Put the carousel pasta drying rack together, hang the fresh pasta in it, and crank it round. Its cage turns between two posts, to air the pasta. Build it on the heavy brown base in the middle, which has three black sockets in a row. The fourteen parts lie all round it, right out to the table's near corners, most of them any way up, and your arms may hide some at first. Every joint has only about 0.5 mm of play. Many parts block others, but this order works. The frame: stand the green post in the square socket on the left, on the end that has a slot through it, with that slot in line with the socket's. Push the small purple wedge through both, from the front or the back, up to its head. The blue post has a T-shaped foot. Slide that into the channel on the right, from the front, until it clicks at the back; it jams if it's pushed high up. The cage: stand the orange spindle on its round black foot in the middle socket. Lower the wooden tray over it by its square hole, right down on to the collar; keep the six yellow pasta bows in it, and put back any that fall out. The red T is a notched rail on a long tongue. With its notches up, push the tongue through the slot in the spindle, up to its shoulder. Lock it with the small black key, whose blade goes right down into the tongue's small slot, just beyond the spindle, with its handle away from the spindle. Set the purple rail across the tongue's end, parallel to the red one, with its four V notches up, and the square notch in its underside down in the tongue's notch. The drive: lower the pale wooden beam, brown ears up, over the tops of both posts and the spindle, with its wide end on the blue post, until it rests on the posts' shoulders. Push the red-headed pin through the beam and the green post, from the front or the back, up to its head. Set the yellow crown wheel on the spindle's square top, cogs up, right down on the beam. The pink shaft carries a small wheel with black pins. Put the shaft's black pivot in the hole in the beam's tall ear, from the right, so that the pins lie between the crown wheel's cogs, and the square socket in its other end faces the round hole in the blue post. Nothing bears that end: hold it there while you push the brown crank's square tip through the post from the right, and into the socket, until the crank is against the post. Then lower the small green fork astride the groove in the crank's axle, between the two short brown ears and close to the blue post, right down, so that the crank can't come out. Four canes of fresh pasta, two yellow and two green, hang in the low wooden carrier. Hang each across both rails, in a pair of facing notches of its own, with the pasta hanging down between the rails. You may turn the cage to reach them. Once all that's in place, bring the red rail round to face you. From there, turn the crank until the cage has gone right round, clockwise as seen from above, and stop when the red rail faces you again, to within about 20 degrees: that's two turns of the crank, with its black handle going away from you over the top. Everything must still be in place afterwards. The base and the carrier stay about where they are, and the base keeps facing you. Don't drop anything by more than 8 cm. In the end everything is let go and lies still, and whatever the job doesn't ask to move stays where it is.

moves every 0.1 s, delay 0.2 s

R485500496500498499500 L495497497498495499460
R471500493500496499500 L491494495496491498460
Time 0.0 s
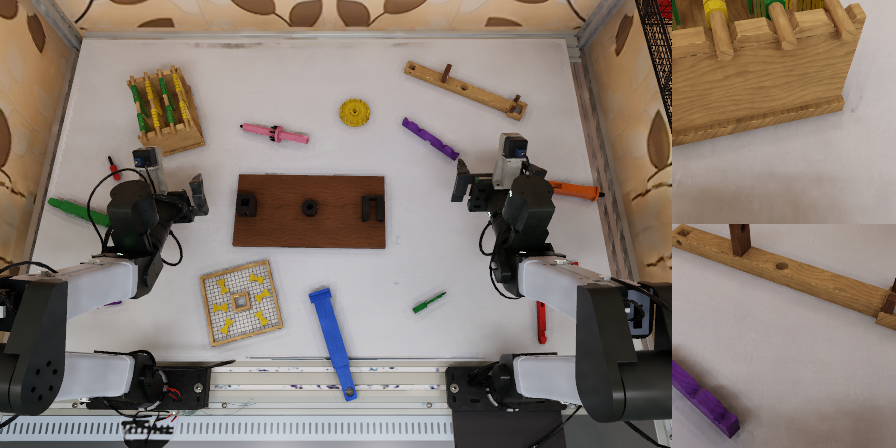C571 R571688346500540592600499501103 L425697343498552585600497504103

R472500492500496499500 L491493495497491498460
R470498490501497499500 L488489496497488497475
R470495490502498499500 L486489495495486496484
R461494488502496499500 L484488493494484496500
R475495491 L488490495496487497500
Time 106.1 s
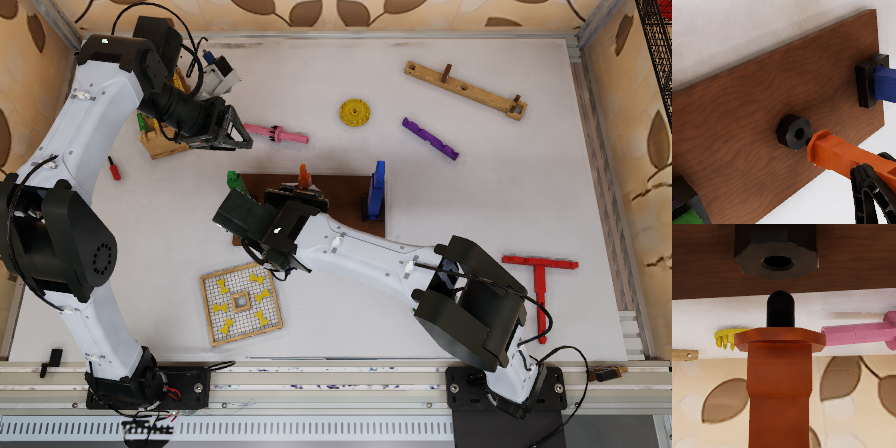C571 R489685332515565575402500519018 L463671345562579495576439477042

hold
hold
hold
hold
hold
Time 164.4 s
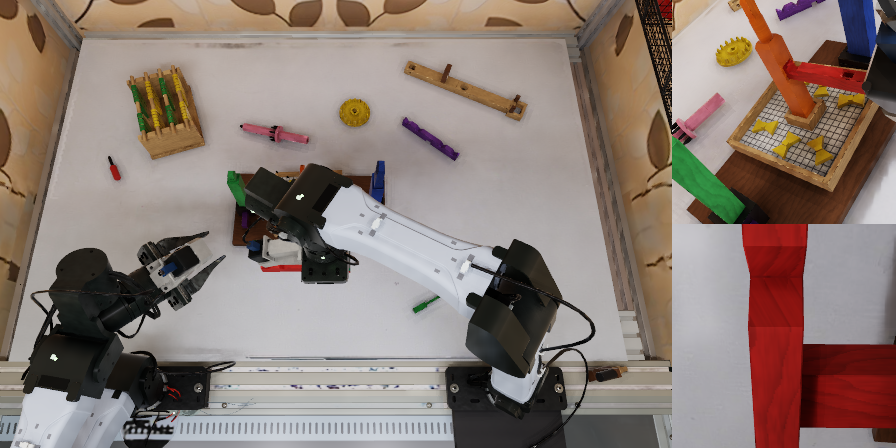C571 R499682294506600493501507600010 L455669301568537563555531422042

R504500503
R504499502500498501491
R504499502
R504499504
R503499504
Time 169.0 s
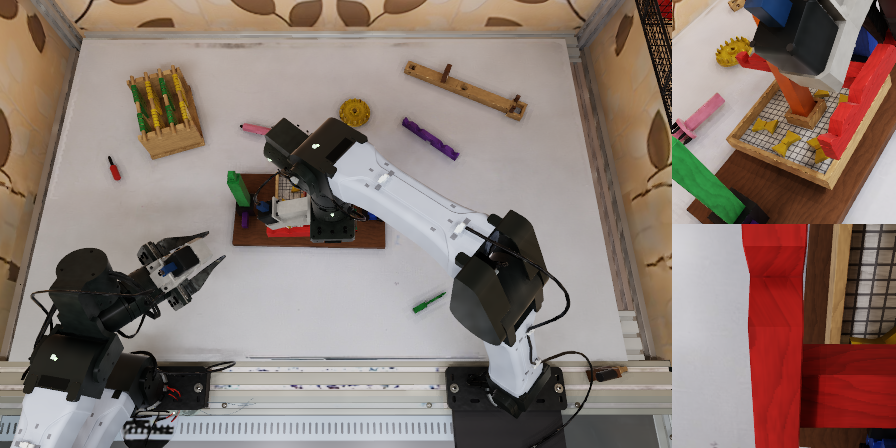C571 R500684310502600493498507600010 L456669301568537563555531422042

R500500507
R500500504
R500500502
hold
hold
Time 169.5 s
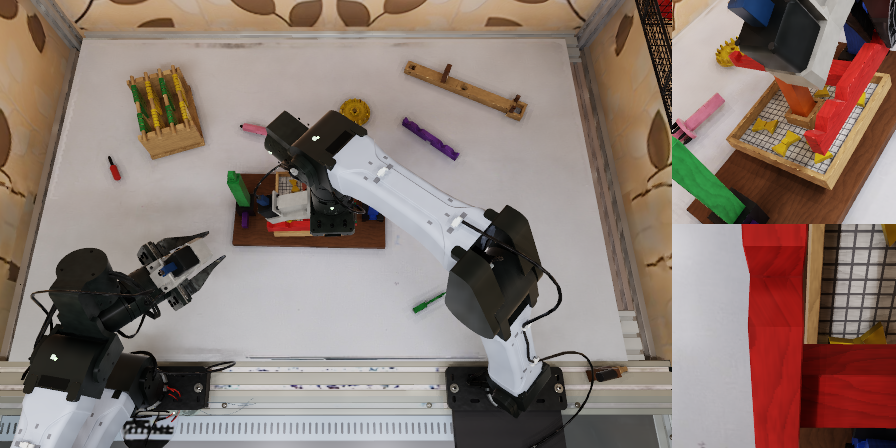C571 R500684312502600493498507600010 L456669301568537563555531422042

R500500502
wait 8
R500500502
R500500503
R499500504
R499500506
R499500506
R499500506501500499491
R500500505
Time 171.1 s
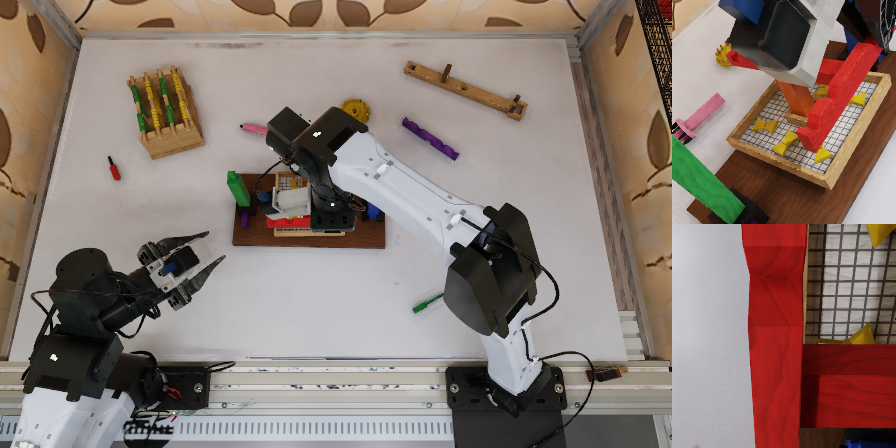C571 R500684315501600493499507600010 L456669301568537563555531422042

R500500504501500499491
R500501504502500500491
R501501503
R501501503
R501501503
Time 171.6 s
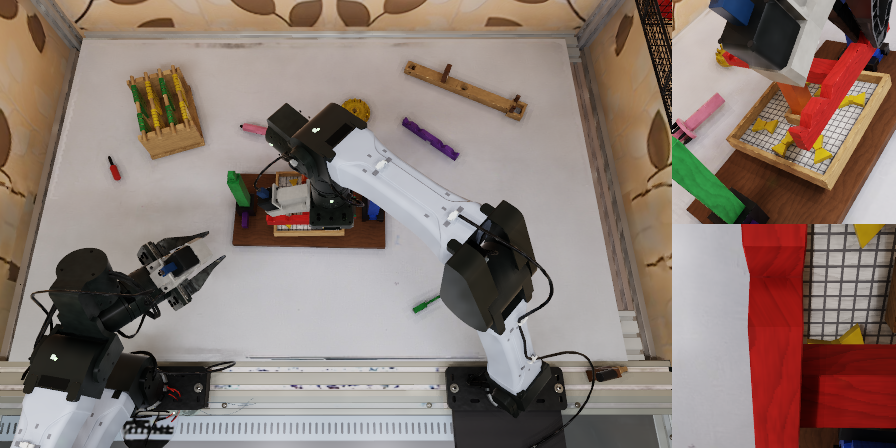C571 R500684315501600493499507600010 L456669301568537563555531422042

R501501503
R501501503
R501501503
R501500503
R501500503
R501500503
R501500502
R501500502
R501500502
R501500502
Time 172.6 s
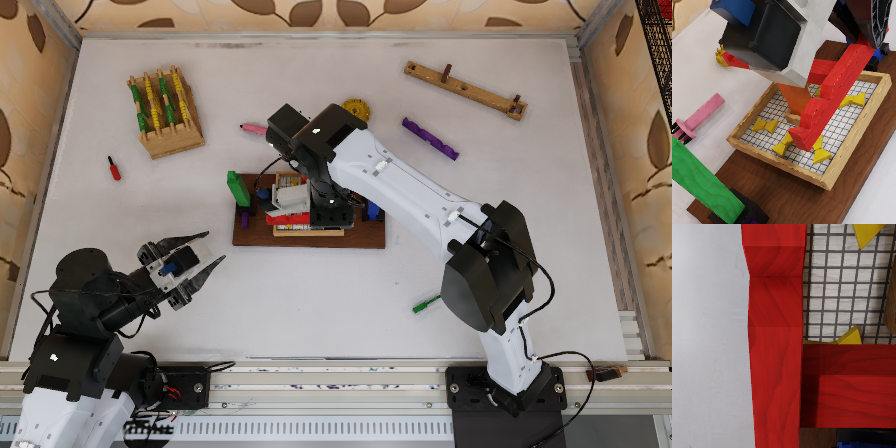C571 R500684315501600493499507600010 L456669301568537563555531422042

R501500502
R501500502
R499499500
R498499498500501500491
R497499498500502500491
R497499499
R497499501501503500491
R498499502501503500491
R498499502501503500491
R498499502501503500491
R497499502501503500491
R498499502501503500491
R498499502
R498499502
R498499502
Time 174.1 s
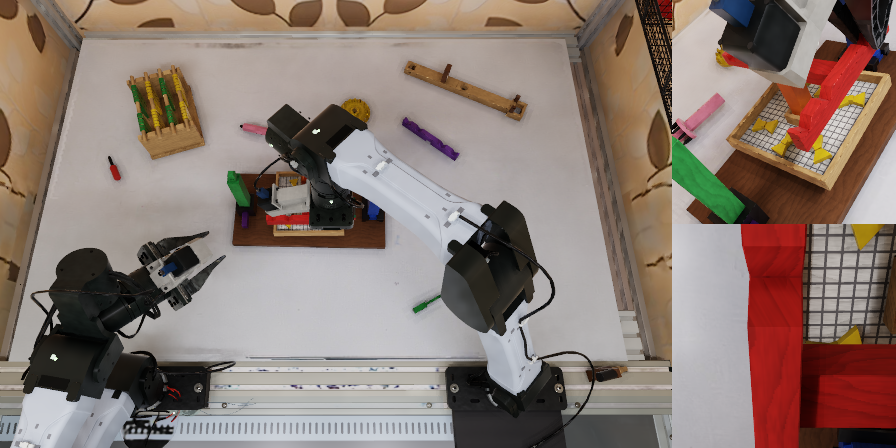C571 R500684315501600493501507600010 L456669301568537563555531422042

R499499503
R499499503
R499499503
R499499503
R499499503
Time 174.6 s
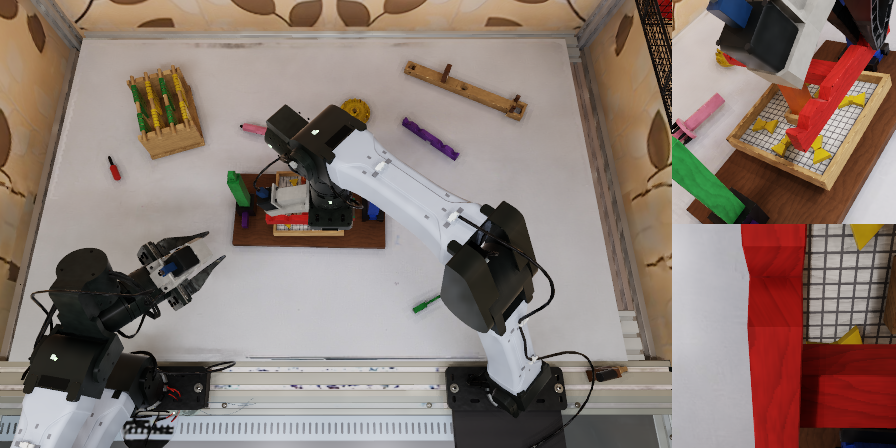C571 R500684315501600493502507600010 L456669301568537563555531422042

R499499502
R499500502
R499500502501500500514 L494505505496496501482
R499500502501500500512 L488510510492492503482
R499500501501500500509 L480515515487486504490
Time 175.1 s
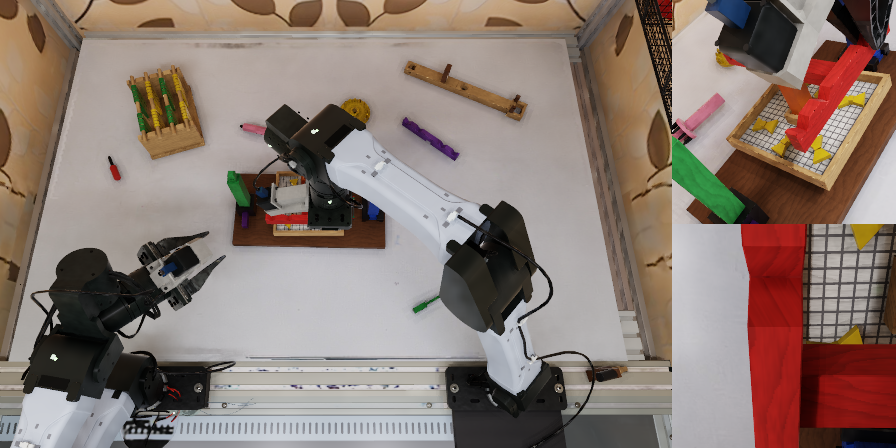C571 R500684315502600494502506600011 L456669301568537563555531422034

R497502495498498501500 L472517518484482506500
R501496494497497501500 L466514518483479506500
R505491493496497501500 L463513516483478507500
R509483493496497501500 L461513512482478507500
R512476493496497501500 L459514508482478507500
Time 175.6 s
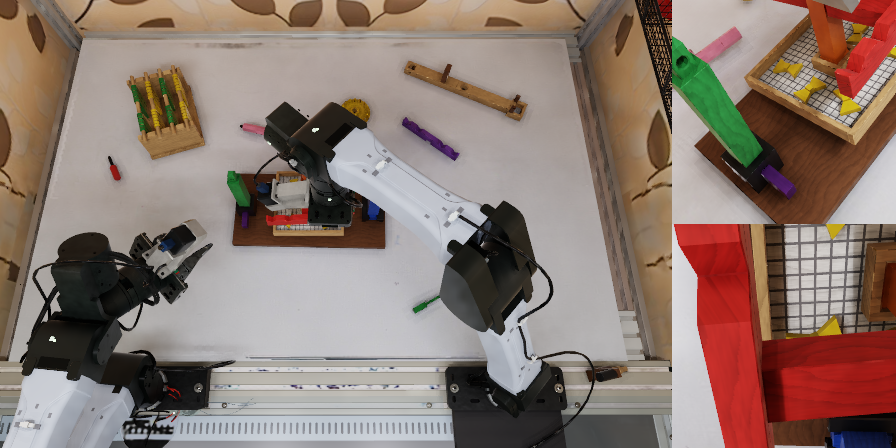C571 R500684317503600496505504600021 L447675306554553566567520429024

R512474493496497501500 L456513503481478507500
R512474492496497501500 L454513499481479508500
R509480490496496501500 L453511494480479508500
R506485487496496501500 L452510490480480508500
R505491478492495500500 L452509484480482508500
